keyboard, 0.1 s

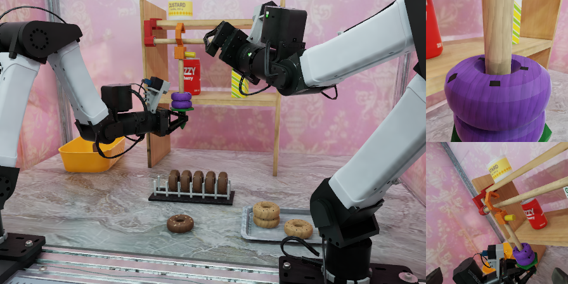R 26 2 795, -48 -17 86, 72 49 50, 95. L -86 184 973, 83 0 56, 55 1 -83, 20. Camera 358, 0 25 97, 100 0 0

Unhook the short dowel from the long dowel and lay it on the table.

L> a1 s3 x12
